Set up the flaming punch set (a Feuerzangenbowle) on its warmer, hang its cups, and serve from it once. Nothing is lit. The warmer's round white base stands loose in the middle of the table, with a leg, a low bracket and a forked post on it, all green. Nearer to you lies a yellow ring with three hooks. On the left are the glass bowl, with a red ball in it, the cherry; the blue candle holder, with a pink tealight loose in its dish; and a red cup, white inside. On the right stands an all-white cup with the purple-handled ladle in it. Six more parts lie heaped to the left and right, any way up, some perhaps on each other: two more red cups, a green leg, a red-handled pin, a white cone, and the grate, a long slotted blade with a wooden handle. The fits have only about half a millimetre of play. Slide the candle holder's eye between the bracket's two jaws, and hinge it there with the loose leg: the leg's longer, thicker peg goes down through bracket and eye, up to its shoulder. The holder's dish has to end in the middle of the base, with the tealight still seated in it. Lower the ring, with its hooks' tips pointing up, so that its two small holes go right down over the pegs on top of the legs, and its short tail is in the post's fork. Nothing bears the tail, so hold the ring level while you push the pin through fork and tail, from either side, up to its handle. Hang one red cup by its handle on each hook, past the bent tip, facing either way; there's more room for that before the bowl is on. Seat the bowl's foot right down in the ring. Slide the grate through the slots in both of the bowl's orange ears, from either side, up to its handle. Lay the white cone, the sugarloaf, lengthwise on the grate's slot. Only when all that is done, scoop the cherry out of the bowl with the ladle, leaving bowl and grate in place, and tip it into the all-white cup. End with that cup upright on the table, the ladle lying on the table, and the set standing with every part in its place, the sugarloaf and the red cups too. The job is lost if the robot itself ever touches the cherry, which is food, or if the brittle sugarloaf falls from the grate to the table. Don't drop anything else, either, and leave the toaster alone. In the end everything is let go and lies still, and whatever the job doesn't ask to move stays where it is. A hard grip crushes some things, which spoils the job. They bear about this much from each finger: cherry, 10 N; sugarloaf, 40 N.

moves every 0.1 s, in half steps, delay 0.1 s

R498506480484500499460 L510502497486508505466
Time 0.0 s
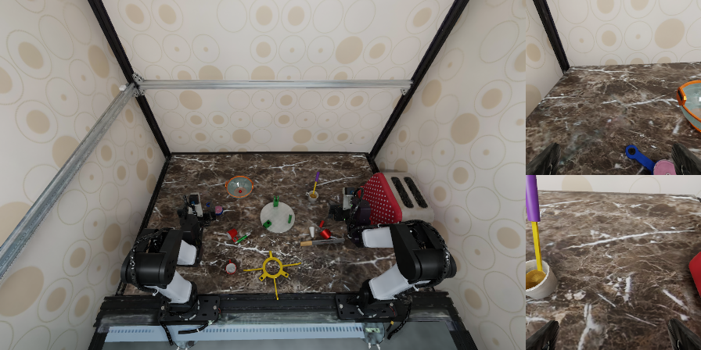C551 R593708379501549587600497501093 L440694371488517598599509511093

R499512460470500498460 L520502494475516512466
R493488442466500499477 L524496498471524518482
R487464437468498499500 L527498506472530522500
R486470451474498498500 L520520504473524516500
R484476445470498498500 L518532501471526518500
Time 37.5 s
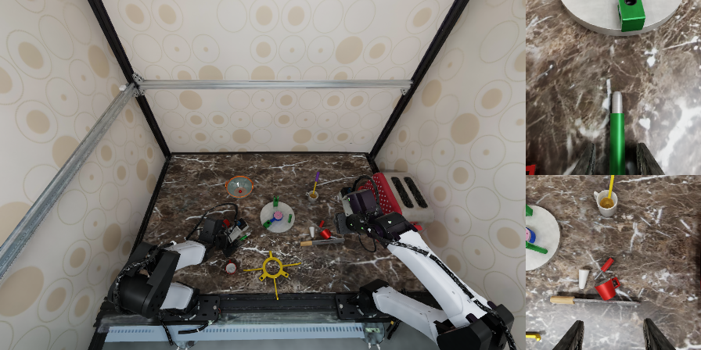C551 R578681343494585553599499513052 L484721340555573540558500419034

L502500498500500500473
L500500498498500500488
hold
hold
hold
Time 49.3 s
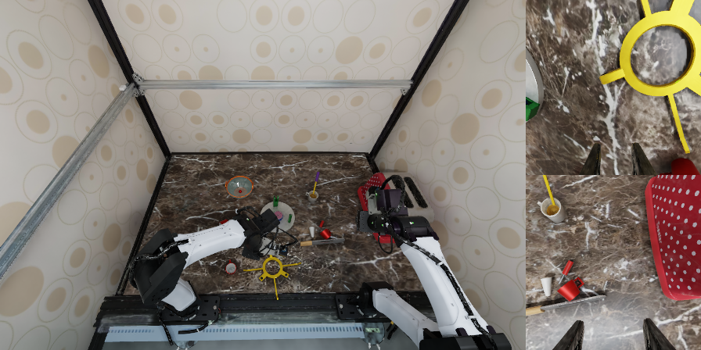C551 R597678341507585552599498489052 L502708324516598513475516404025

L509486467483474439500
L512484469483476439500
L507486467483476441500
L503488466485476443500
L510486477491484457500
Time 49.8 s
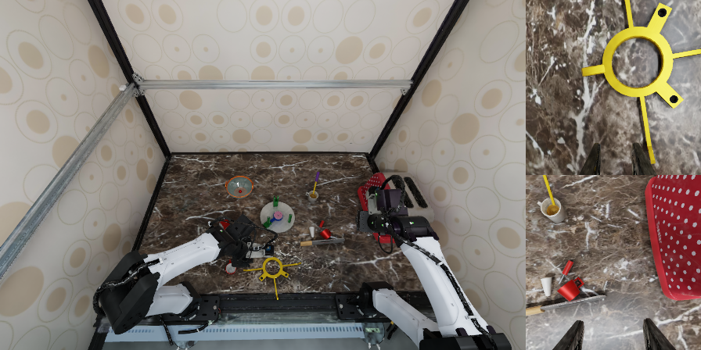C551 R597678341507585552599498489051 L497710317541591507497509400025

L513486481493488462500
L513486487495490466500
L503494482493488468500
L505490486496492472500
L509490491498494476500
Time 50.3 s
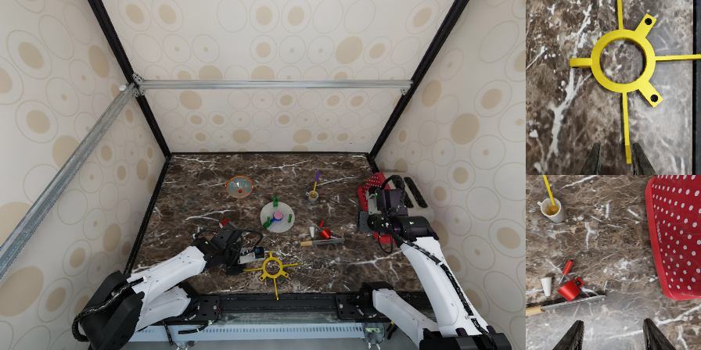C551 R597678341507585552599498489051 L494711312554584506508502400025

L511494493500496480500
L511498493501496482500
L509498493503496482500
L510496495503496482500
L512494499503496484500
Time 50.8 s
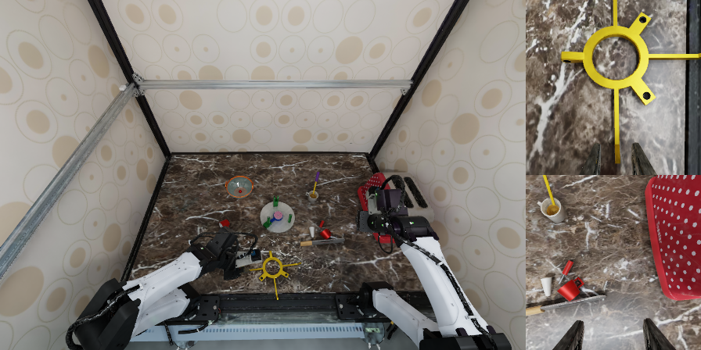C551 R597678341507585552599498489051 L493713309558581506511500401025

L514490503503498486500
L514486505505498486500
L514488503503500488500
L512488503503500488500
L512488503503500488500
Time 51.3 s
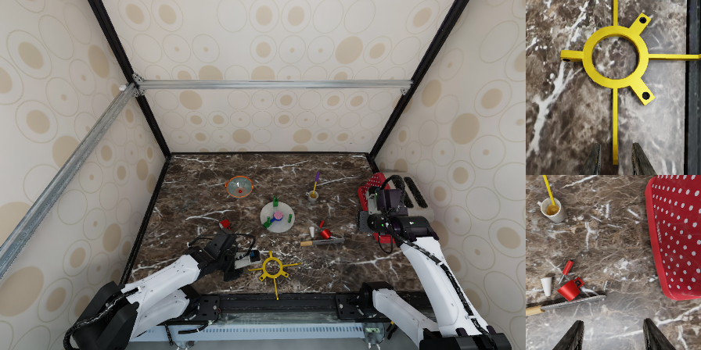C551 R597678341507585552599498489051 L493714309559580507512499401025

L510490503503500490500
L508492501504500494500
L504494502
hold
hold
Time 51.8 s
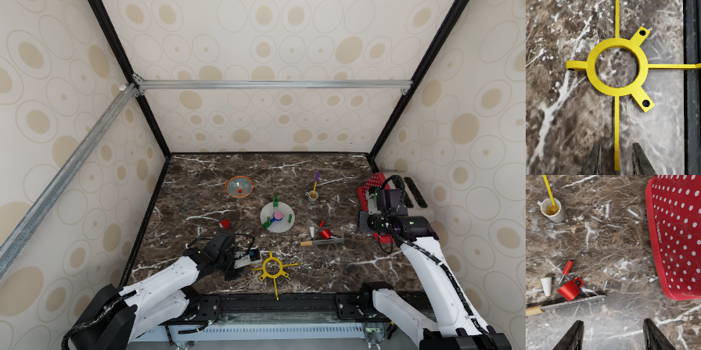C551 R597678341507585552599498489051 L495712310564577508512500401025

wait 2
L517512507502500498500
L531520512504498496500
L537522515506498496500
L533522517506496498500
L526516520508494497500
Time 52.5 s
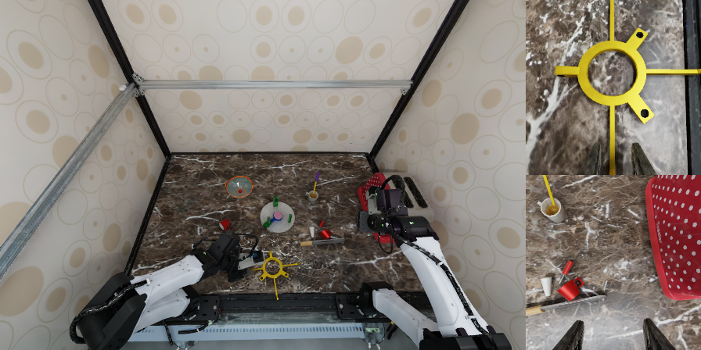C551 R597678341507585552599498489051 L498716309564576506511499401025

L522514520508496497500
L513514515506496500500
L511516513504496502500
L507516508
L504518506502498506500
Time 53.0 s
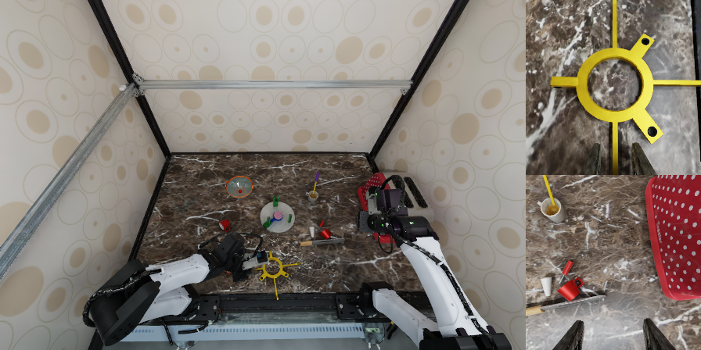C551 R597678341507585552599498489051 L502718310566575507511499401025

L502520504502498506500
L502516506502498506500
L501510508
L499506510
L499504508
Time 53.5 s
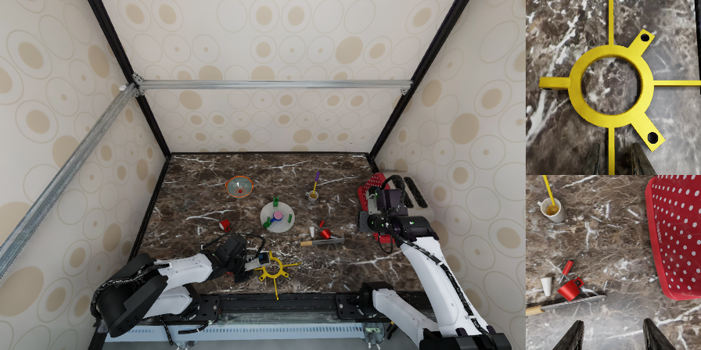C551 R597678341507585552599498489051 L503721309565576506511499401025

L499506508
L497506508
L498504506
L498502504
hold
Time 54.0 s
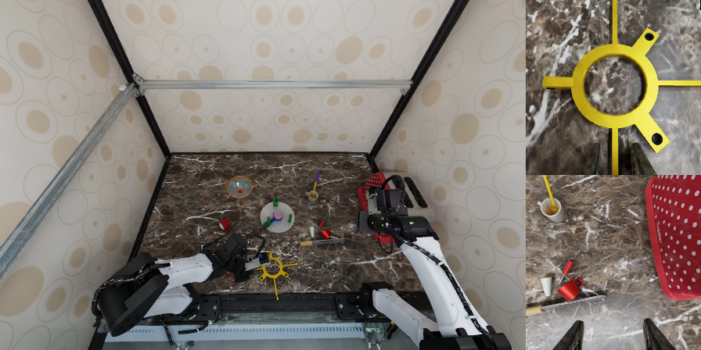C551 R597678341507585552599498489051 L503721310564576507511500401025

hold
hold
L498502500500500502475
L498502500500500500475
L498502498498500500491
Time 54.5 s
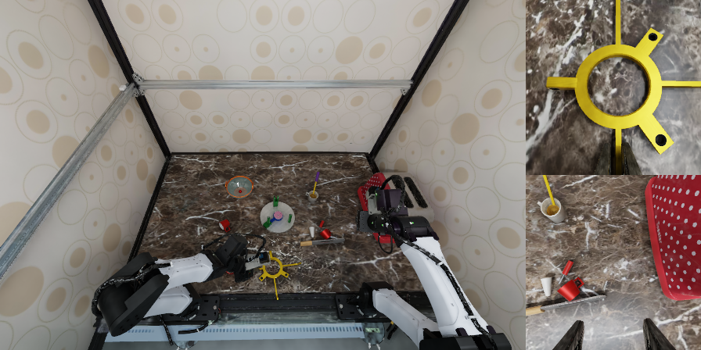C551 R597678341507585552599498489051 L503721311564576509512501401007

L498502496
L500502496
L500502496
L498502496
L498502496
L500502496
L500502494
L500502496
L498502496
L498502496
L500502496
L500502496
L500502496
L498502496
L498502496
L498502496
L493478483490506503496
L486456471484510505496
L498418498485512493496
L513388537494510480496
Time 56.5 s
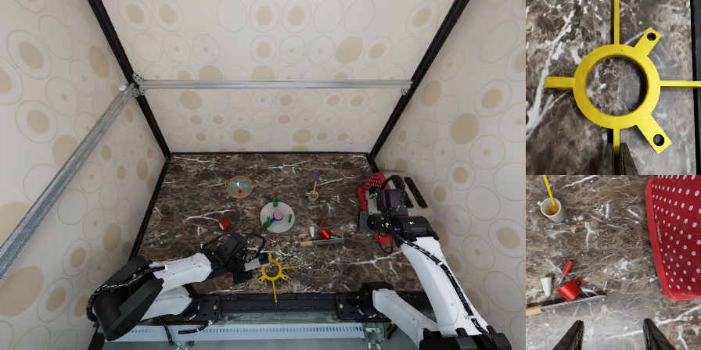C551 R597678341507585552599498489051 L501719308562578502510495401005

L528374578499508468496
L535372590503510462496
L532386594501512460496
L530392596501514458496
L530406596505514459496
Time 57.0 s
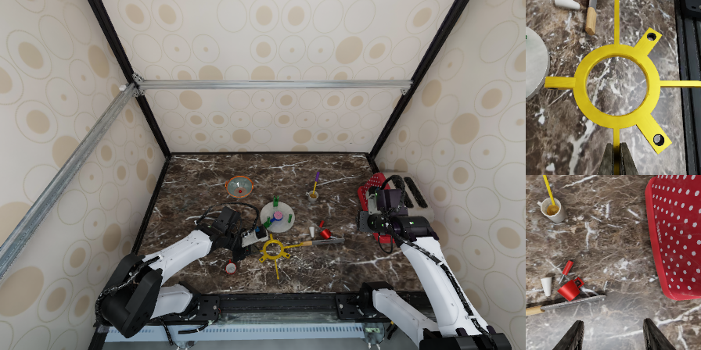C551 R597678341507585552599498489051 L503703321571570498511485402005

L529416592507512461496
L524428580509512465496
L523442584509510467496
L519450593512508469496
L519458593512506471496
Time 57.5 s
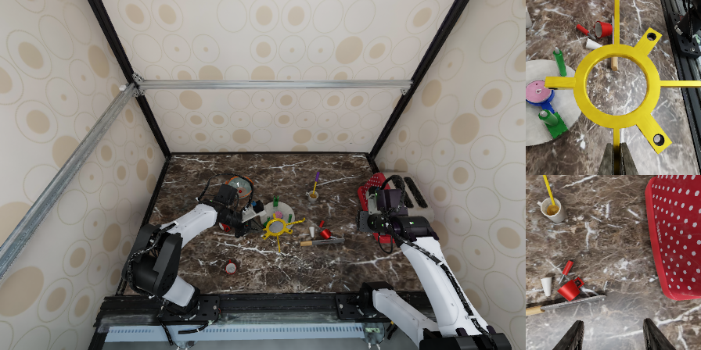C551 R597678341507585552599498489051 L506693340583556492506477403005

L518468595512506473496
L518474595510506473496
L514476579512504477496
L512480571512504479496
L511478563515504481496
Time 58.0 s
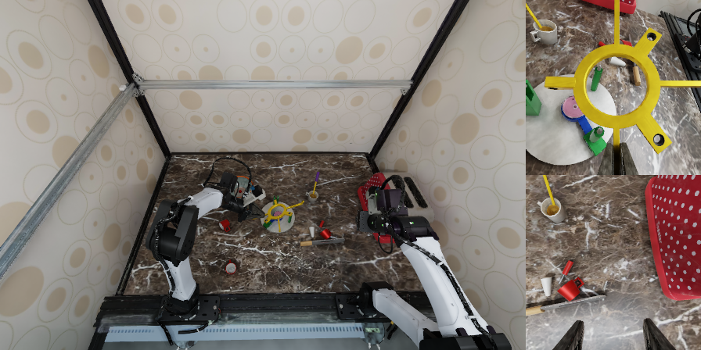C551 R597678341507585552599498489051 L508695355588547490504471404005

L511476563517504481496
L508482554517504485496
L508486546519504486496
L507486542519504486496
L507480536519502488496
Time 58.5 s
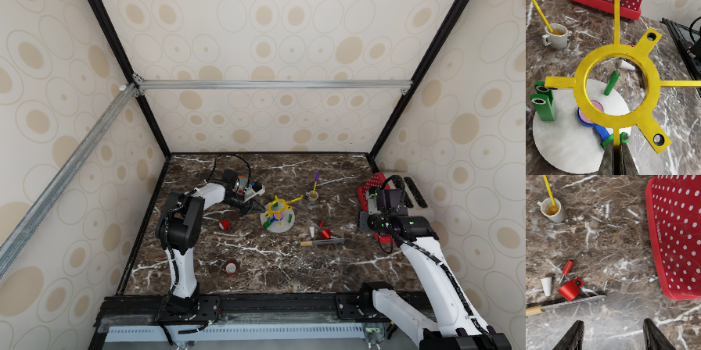C551 R597678341507585552599498489051 L509698362589543489503470405005

L505480532519502488496
L504482528519502488496
L504486526519502490496
L504486524517502491496
L502490522515502491496
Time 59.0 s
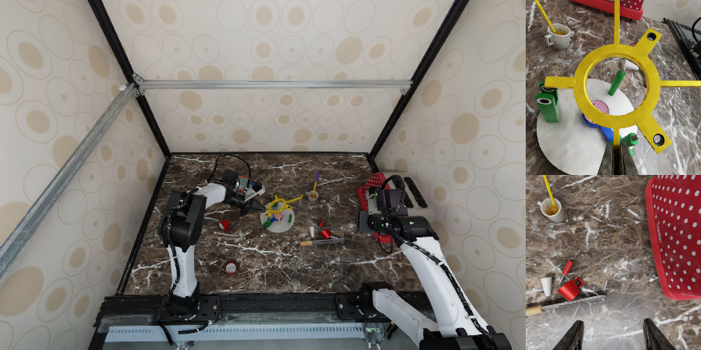C551 R597678341507585552599498489051 L509700363590543489502471404005

L501494518513502491496
L501492518513502491496
L501488516513502491496
L501484516513502491496
L501484514513502491496
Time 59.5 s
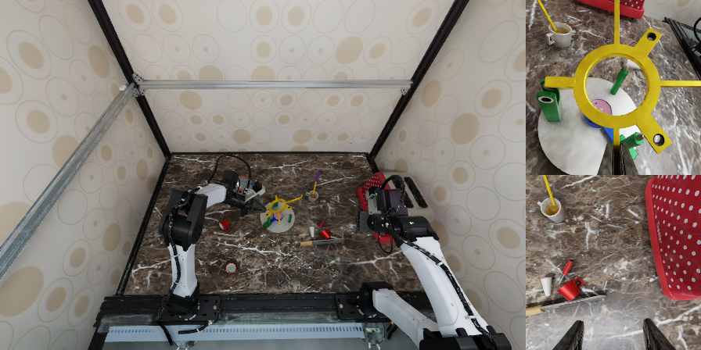C551 R597678341507585552599498489051 L510701364590542489502471404005

L501484514513502493496
L501484514513502493496
L501486512511502493496
L501488510510502495496
L501490508506502498496
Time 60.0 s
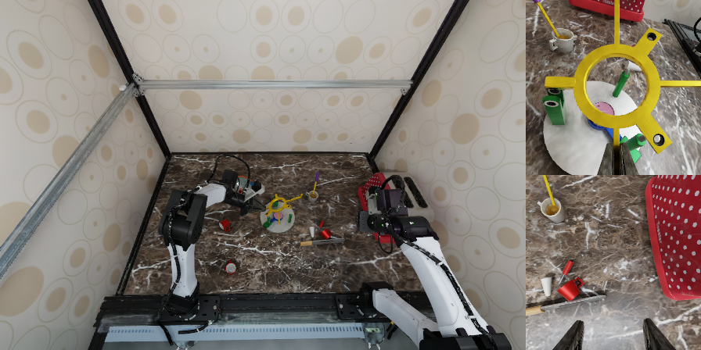C551 R597678341507585552599498489051 L510700365591541491501475403005

L502494506
L502494504
L500496504
hold
hold
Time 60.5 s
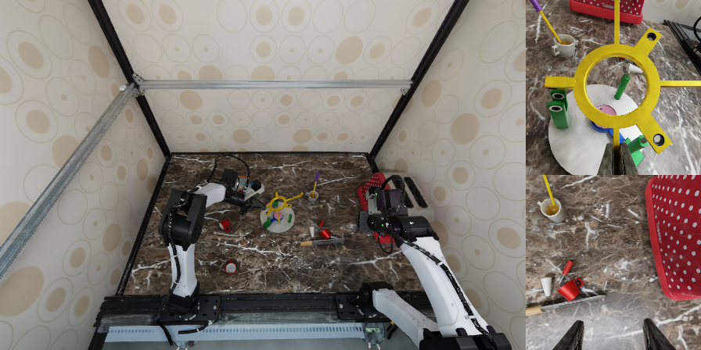C551 R597678341507585552599498489051 L510699366591540491500477403005

hold
hold
hold
hold
hold
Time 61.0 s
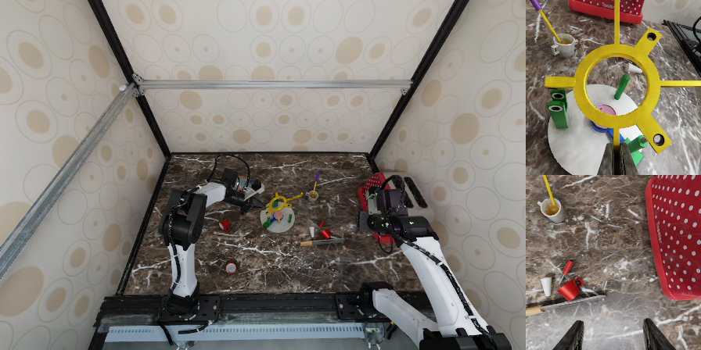C551 R597678341507585552599498489051 L510699366591540490500476403005

hold
L500504502
L500508504
L500510504498498500496
L498512506
L498510504
L498510504
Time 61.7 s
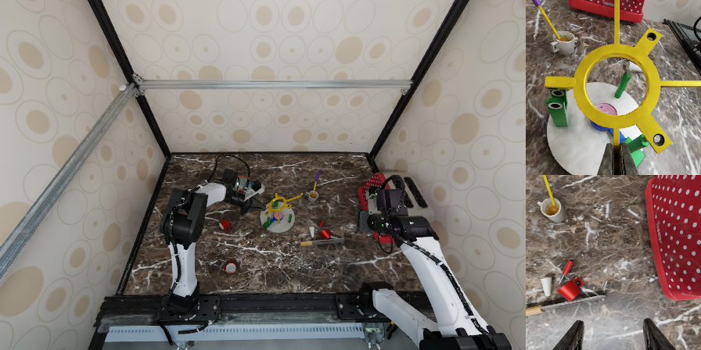C551 R597678341507585552599498489051 L510701366591540490500476403005

L500508502
L500510500
L498510498
L496510496
L494512494500500500496
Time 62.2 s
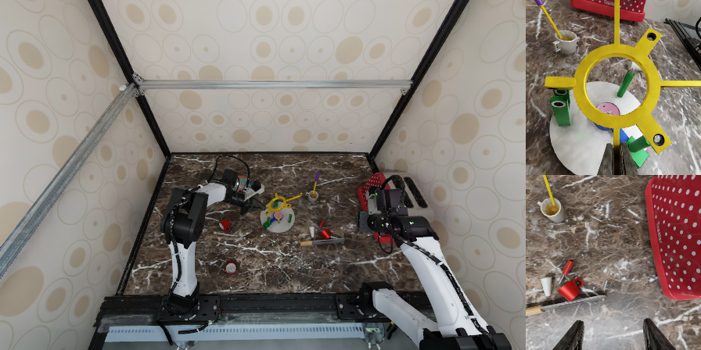C551 R597678341507585552599498489051 L510701367591540491501476403005

L494512494
L491520491498500504496
L487526487497498510496
L491522485497498518496
L495520484498498524496
